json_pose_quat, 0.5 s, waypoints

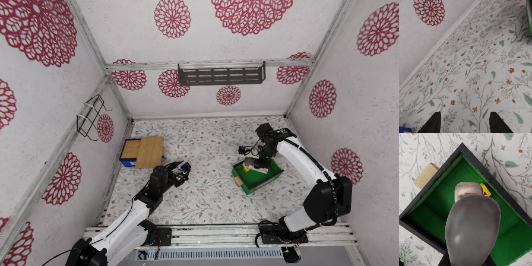R 278 -216 153, 6 12 -99, 94 -35 2, 26. L 273 139 159, 75 -54 -38, -66 -58 -47, 52. Camera -115 52 888, 64 1 -77, -2 -100 -3
{"right": {"position": [0.278, -0.216, 0.153], "rotation": [0.032, -0.818, -0.571, -0.060], "gripper": 0.026}, "left": {"position": [0.273, 0.139, 0.159], "rotation": [0.026, 0.695, -0.455, 0.556], "gripper": 0.052}}

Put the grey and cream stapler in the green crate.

{"right": {"position": [0.275, -0.212, 0.094], "rotation": [0.038, -0.833, -0.549, -0.058], "gripper": 0.015}, "left": {"rotation": [0.026, 0.695, -0.456, 0.556]}}
